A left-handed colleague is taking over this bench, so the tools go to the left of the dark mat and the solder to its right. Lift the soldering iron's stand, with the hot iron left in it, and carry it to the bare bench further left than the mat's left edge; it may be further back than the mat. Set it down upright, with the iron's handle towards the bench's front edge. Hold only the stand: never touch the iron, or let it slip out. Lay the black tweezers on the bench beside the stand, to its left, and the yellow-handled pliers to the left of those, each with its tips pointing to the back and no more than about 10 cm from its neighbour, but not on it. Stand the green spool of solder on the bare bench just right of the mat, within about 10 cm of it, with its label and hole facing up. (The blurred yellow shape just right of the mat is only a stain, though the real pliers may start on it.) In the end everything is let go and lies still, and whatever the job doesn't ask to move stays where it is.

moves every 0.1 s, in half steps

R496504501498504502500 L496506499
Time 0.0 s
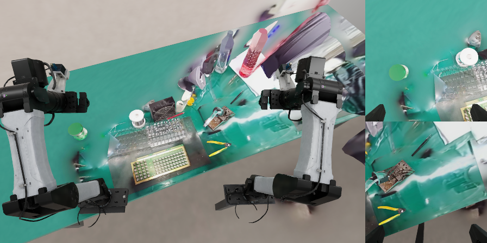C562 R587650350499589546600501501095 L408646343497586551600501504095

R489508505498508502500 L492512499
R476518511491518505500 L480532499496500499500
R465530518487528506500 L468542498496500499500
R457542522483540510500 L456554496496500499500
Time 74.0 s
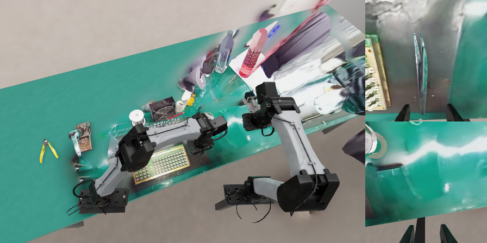C562 R573682342496597524598500518030 L524715324505600499593496537041

L491526495501498510500
L491522495501498510500
L491522495501498508500
L491520495503500508500
L491520495503500508500
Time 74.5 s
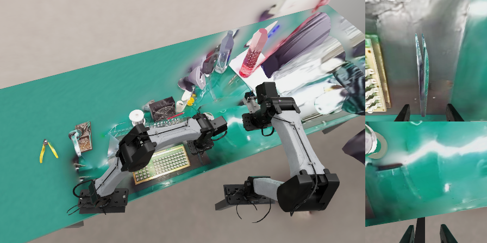C562 R573682342496597524598500518030 L524716324504600499593497538041

L493518495503500508500
L492516497503500508500
L492516499503498508500
L492516499503498508500
L492516499503498508500
L492516499503500508500
L492516499503500508500
L492514499503500508500
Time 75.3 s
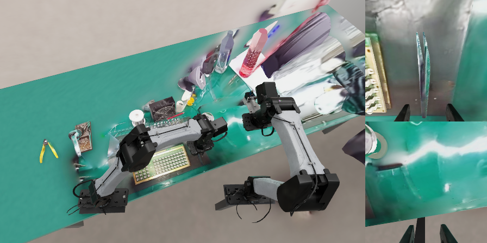C562 R573682342496597524598500518030 L524716324503600499593497538041

L492512499503500506500
L492512499503500506500
L492512499501500506500
L492514501501498506500
L492518503501498506500
L489524505501496506500
L487530506501496506500
L487532506501496506500
L489532505503496506500
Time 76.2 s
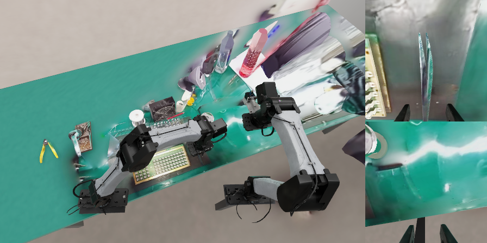C562 R573682342496597524598500518030 L523718324503600499592498538041

L491532505503498505500
L491532505503498506500
L491532507503498506500
L493530507503498505500
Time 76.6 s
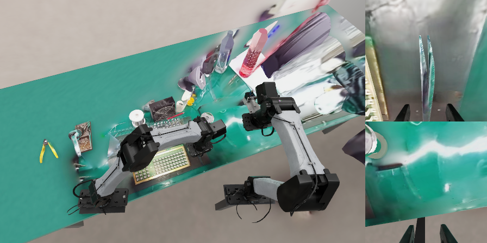C562 R573682342496597524598500518030 L523721323502600499592498538041

L493530507503498505500
L491532505503498505500
L493532505503498505500
L491532505501498506500
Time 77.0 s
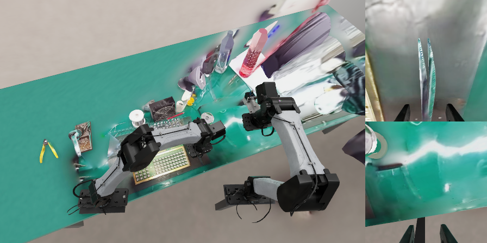C562 R573682342496597524598500518030 L523723323503600499592498539041

L493532505501498506500
L500500500500500500500
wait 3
L500502500500500500460
L500502500500500500460
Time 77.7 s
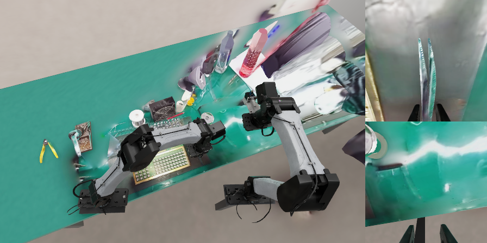C562 R573682342496597524598500518030 L523723323503600499592498539016

L500502500500500500481
L500502500500500500490
L498502500500500500490
L498502500500500500490
L498494500
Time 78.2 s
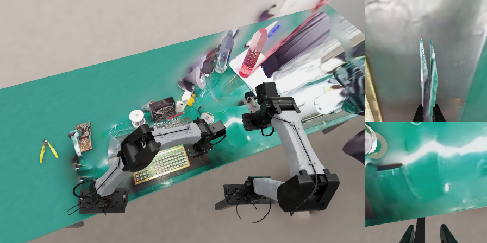C562 R573682342496597524598500518030 L523723323504600499592497539012

L496486499
L496462499
L496438499
L500416502
L500406502
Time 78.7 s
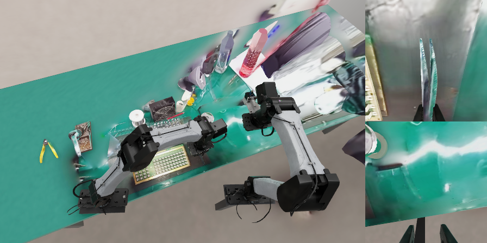C562 R573682342496597524598500518030 L524718324503600499592497539012

L494420499
L488436496
L487454494
L490462497
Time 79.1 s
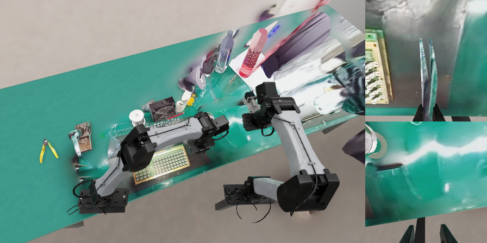C562 R573682342496597524598500518030 L524713324502600498592499539012

L494464499
L498464502
L500464502
L500464502
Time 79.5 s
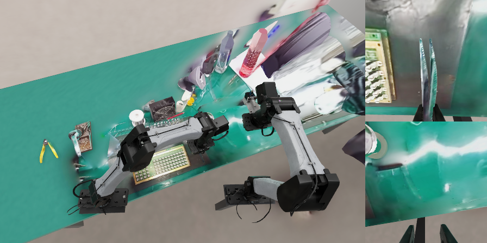C562 R573682342496597524598500518030 L523713323501600498592500539012

L500464502
L500464502
L500466502
L500466502
L500466502
L500466502
L500466502
L500468502
L502478502
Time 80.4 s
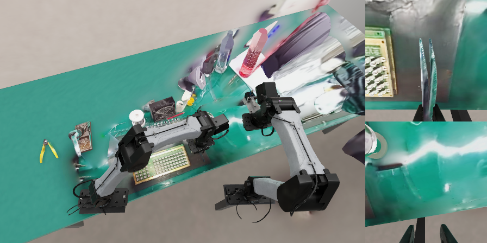C562 R573682342496597524598500518030 L523709323503600499592498539012

L502490502
hold
hold
hold
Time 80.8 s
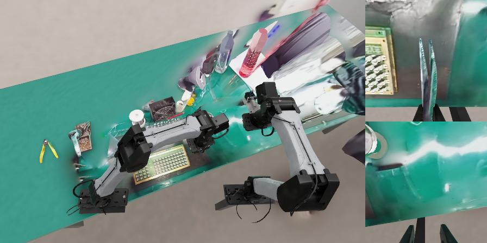C562 R573682342496597524598500518030 L523708323503600499592497539012

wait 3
L498504502
L498504502
L498504502
L485502504
L471498506502500502490
L429488515503500505490
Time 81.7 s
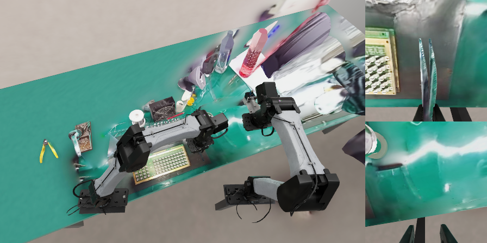C562 R573682342496597524598500518030 L521708323502600498592498539012

L398476524508500503490
L364464538512500504490
L348458546516502502490
L342460549516506502490
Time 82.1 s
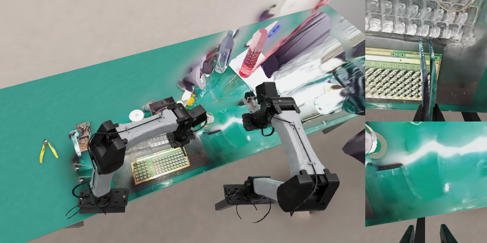C562 R573682342496597524598500518030 L499701327501600501591499542012

L338466547516508504490
L339470545515510506490
L337472542515510508490
L335472540515512510490
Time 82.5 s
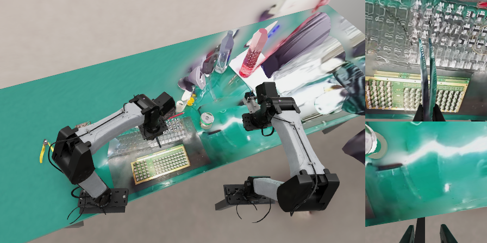C562 R573682342496597524598500518030 L472693335501600508590496543012

L333472538513512512490
L330472535510514514490
L328474531508516515490
L329476529506516515490
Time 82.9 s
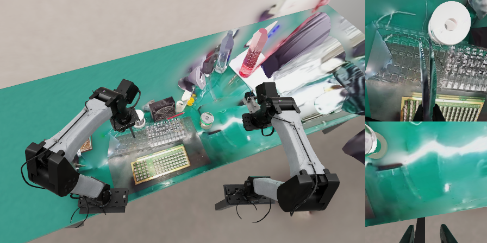C562 R573682342496597524598500518030 L444686342498599516589494545012

L331476526504518515490
L333476526504520513490
L336470530506520513490
L342464533509522509490
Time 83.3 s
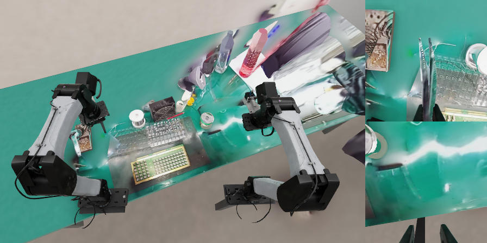C562 R573682342496597524598500518030 L415681345492598518589498546012

L347466530509522507490
L347482510505522505490
L350496490502522502490
L353508470500522500490
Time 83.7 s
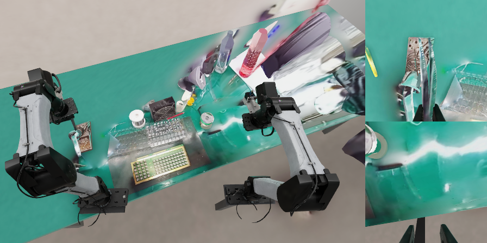C562 R573682342496597524598500518030 L387676344489597521589500546012

L355512464500522498490
L376538465495522491490
L393560471492522485490
L428600482485522474490
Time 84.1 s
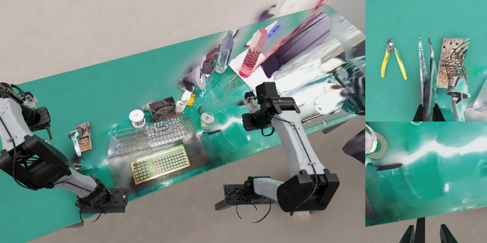C562 R573682342496597524598500518030 L364683335496599515590497543012

L453626488482520465490
L478640497484518468490
L490642503488514472490
L503634508494510481490
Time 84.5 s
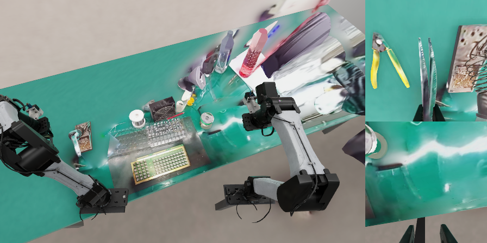C562 R573682342496597524598500518030 L361700333510599505591489539012

L508632513500506488490
L510618515503504494490
L506606519506502499490
L501584520508502501490
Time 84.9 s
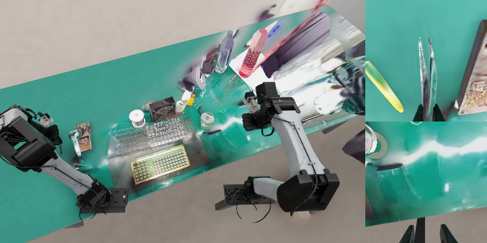C562 R573682342496597524598500518030 L363716332514599503591486539012

L501568520508502501490
L502548518506502499490
L506538515
L509532509
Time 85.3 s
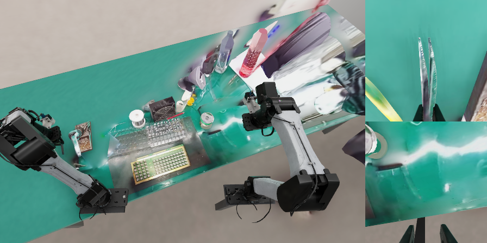C562 R573682342496597524598500518030 L361720334511599505592488538012

L513530508501502494490
L515530506501502494520
L516530504501502492520
L516528504501502492516
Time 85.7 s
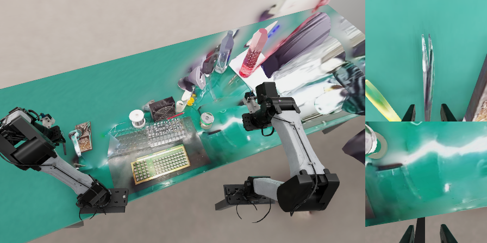C562 R573682342496597524598500518030 L361720334511599506592488538030

L516528502499500492500
L516528502499500494500
L514528502499500494500
L514518502499502494500
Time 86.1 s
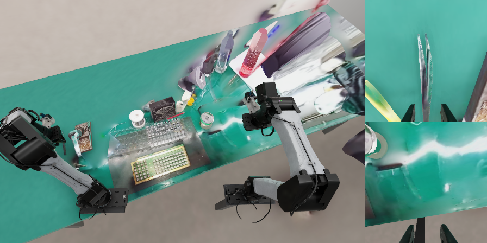C562 R573682342496597524598500518030 L361720334511599506592487538030

L512508500499502494500
L508480499499500494500
L502450498501500494500
L494414497506500499500
L491392493510500501500
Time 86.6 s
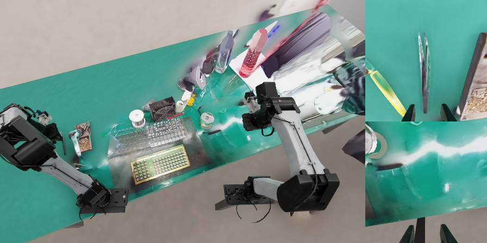C562 R573682342496597524598500518030 L360712334511599506592488538030

L489380480519500507500
L487380476525498509500
L491396475527500510500
L492410483527500510500
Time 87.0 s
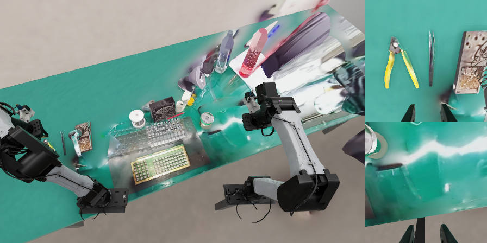C562 R573682342496597524598500518030 L356692330502598518591491539030

L495440495523502507500
L498464502518504504500
L499484508512504502500
L499494510508504499500
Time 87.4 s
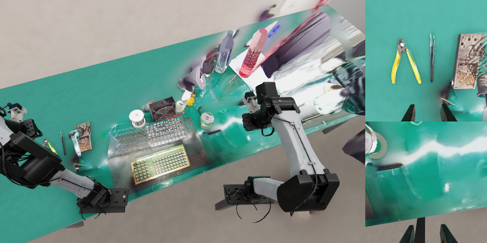C562 R573682342496597524598500518030 L356686329500597523592491539030

L498496512508504499500
L496496512508504501500
L496498512508502501500
L495498509506502501500
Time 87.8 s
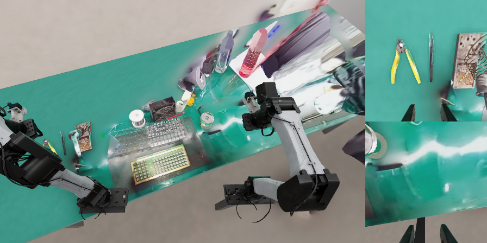C562 R573682342496597524598500518030 L356686329500597524592490538030

L497498510506502501500
L497498510506502501500
L494498511506502501500
L495498509506502501500
L494498511508502501500
L495500509506502501500
L497500510506502501500
L497500510506502501500
L497500510506502501500
L497500510506502501500
L497500510506502501500
L497500510506502501500
L497500508
L495500505
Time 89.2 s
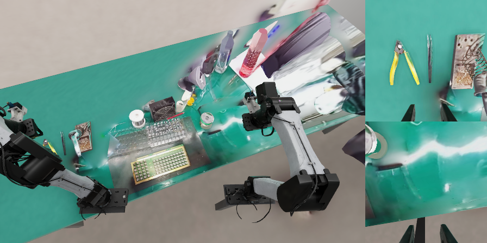C562 R573682342496597524598500518030 L356686329501597525592489537030

L495502503
L495502503
L495502503
L495502503
L495502503
L498502502
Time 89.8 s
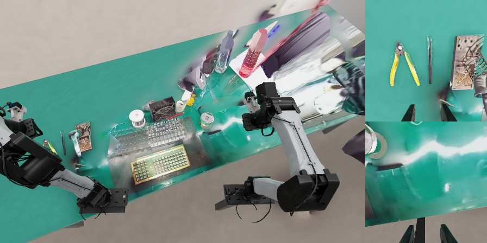C562 R573682342496597524598500518030 L356686330501597526592490537030

hold
hold
hold
hold
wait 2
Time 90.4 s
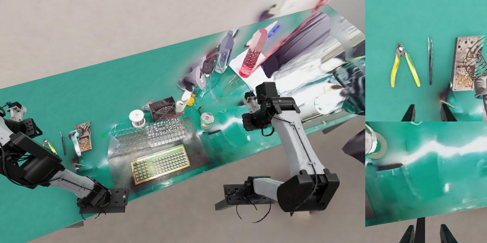C562 R573682342496597524598500518030 L356686330500596526592490537030

hold
hold
hold
hold
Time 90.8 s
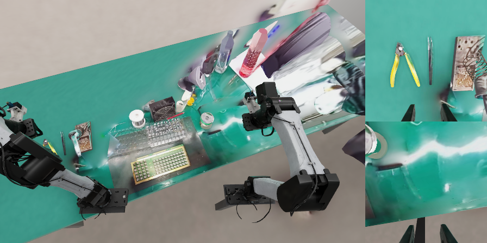C562 R573682342496597524598500518030 L356686330500596526592490537030

hold
hold
hold
hold
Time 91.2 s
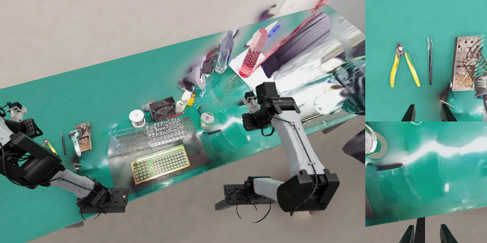C562 R573682342496597524598500518030 L356686330500596526592490537030

done
